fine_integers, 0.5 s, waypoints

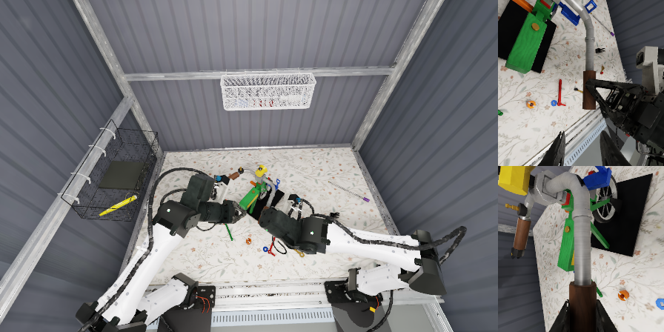R 219 12 217, 72 32 -62, -30 -66 -69, 23. L 196 102 275, 26 -71 -66, -31 -70 64, 34. Camera -118 74 898, 64 -1 -77, -3 -100 -1
21912,1155,21693,-22676,7596,-8551,2281,19646,10199,27475,23179,-2509,4711,3393

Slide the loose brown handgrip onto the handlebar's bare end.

23227,521,21797,-22647,7544,-8651,2002,19646,10199,27474,23188,-2504,4695,3448
